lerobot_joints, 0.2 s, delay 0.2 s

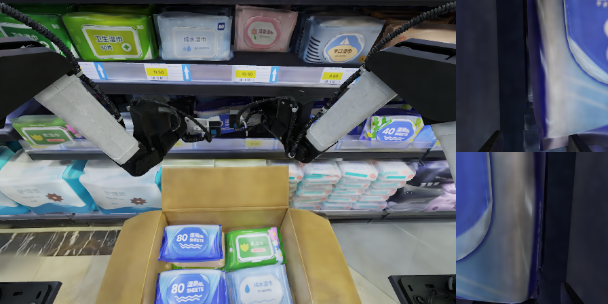R joints 37 133 65 65 14 -90, 493 -86 93, 92 38 -6, 5 3 100, 50. L joints -40 129 56 70 -20 90, 457 92 99, 94 -34 -5, -4 3 -100, 51. Camera -73 2 431, 72 -2 -70, -2 -100 1
{"right_j1.pos": 36.5, "right_j2.pos": 133.3, "right_j3.pos": 64.6, "right_j4.pos": 65.4, "right_j5.pos": 13.8, "right_j6.pos": -89.8, "right_grip.pos": 53, "left_j1.pos": -40.1, "left_j2.pos": 129.0, "left_j3.pos": 56.4, "left_j4.pos": 69.5, "left_j5.pos": -20.1, "left_j6.pos": 89.6, "left_grip.pos": 54}

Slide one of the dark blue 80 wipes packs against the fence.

{"right_j1.pos": 39.6, "right_j2.pos": 129.7, "right_j3.pos": 60.0, "right_j4.pos": 65.8, "right_j5.pos": 16.2, "right_j6.pos": -89.2, "right_grip.pos": 53, "left_j1.pos": -41.3, "left_j2.pos": 124.8, "left_j3.pos": 51.7, "left_j4.pos": 69.7, "left_j5.pos": -18.7, "left_j6.pos": 89.0, "left_grip.pos": 53}
